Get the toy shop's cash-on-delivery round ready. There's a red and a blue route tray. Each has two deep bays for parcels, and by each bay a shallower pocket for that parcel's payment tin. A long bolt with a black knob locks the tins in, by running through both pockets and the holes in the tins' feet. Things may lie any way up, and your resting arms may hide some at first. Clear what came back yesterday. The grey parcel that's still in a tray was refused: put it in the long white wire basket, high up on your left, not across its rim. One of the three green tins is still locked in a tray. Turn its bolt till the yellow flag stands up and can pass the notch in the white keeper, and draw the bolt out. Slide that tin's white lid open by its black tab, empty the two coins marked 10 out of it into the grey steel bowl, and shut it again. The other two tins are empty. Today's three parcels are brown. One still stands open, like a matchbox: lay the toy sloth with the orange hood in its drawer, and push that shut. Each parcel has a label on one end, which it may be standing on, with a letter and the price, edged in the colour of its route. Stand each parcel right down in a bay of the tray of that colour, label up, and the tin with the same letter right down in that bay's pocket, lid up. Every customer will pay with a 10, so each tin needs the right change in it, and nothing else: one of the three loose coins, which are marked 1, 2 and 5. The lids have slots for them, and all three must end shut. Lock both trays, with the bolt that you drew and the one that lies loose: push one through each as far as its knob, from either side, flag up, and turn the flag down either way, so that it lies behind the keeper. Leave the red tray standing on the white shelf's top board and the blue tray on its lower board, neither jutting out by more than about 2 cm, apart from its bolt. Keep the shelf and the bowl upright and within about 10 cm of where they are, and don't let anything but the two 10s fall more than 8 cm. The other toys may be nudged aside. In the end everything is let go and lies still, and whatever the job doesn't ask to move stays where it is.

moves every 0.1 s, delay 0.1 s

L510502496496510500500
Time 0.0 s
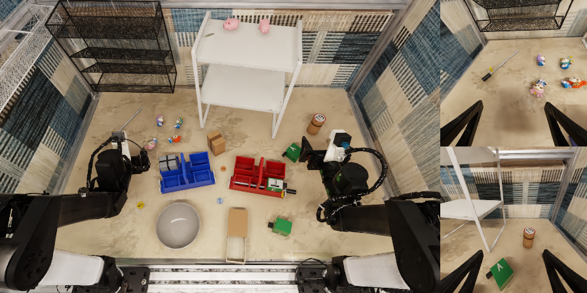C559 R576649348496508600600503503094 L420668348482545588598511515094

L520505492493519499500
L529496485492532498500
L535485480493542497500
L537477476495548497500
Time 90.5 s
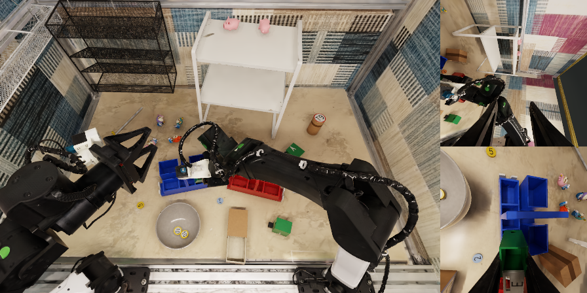C559 R486667324453587516483473595033 L466594312553512584503401512047

R499501502
R499501502
R499501501
R499501499
R500501497
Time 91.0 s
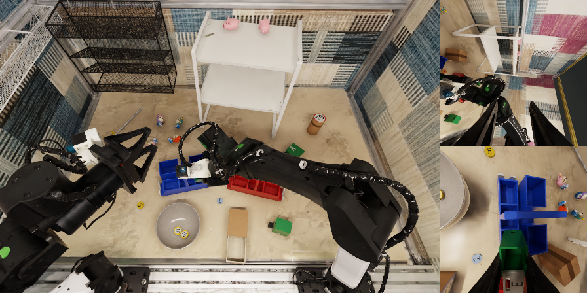C559 R486667324453587517483473595033 L466594312553512584503401512047

R500501495
R502502494
R503501494
R502499497
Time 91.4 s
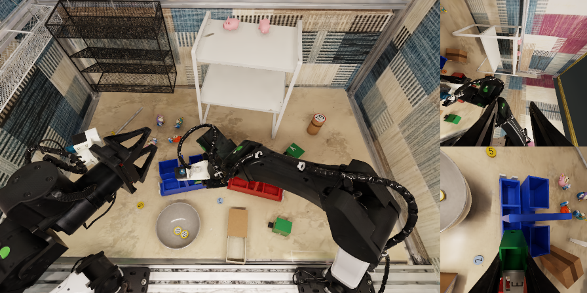C559 R485668323453587517483473595033 L466594312553512584503401512047

R502497497
R503497497
R504496498
R506497498
R508497498
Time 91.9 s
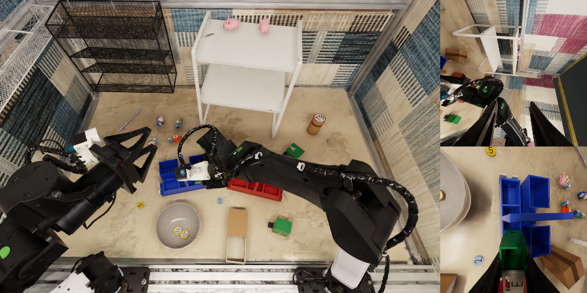C559 R485668323453587517484472595033 L466594312553512584503401512047

R509497499
R510498499
R509497498
R508497498
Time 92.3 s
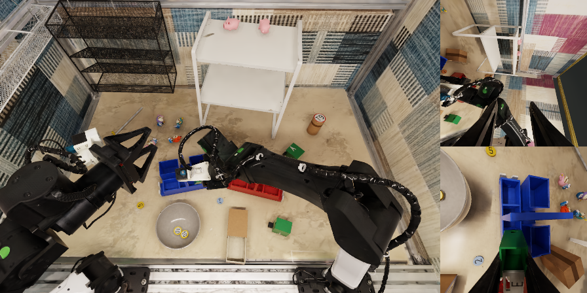C559 R486668323452586518484472595033 L466594312553512584503401512047

R508499497498499498490
R509500497497499498490
R509503496496499496490
R510506495494499494490
R510508495492499491490
R509511496490499489490
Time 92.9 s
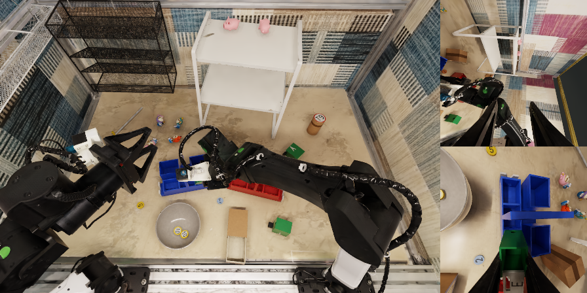C559 R486668322454587516483474595033 L466594312553512584503401512048

R507513498489499488490
R507514497488499488490
R508515497488499487490
R508517496488499487490
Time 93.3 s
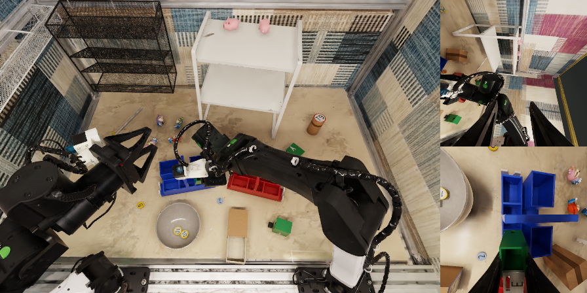C559 R485668323461591510482482597033 L466594312553512584503401512048

R508519496488499487490
R509521496488499487490
R508523497488499487490
R507524498489499488490
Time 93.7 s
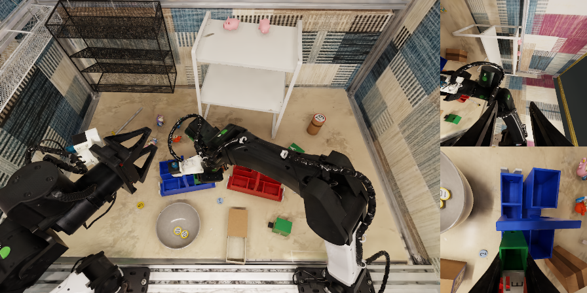C559 R484668324467594504481489597033 L466594312553512584503401512048

R508524497490499490490
R508524498492499492490
R506524499494499493490
R505524500494499494490
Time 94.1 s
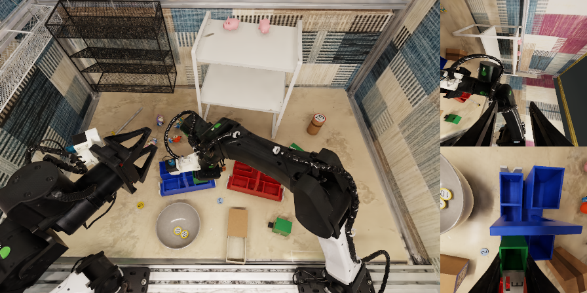C559 R483668325471596501480493598033 L466594312553512584503401512048

R505525500495499494490
R505524500495499495490
R505524500496499495490
R505524500496499495490
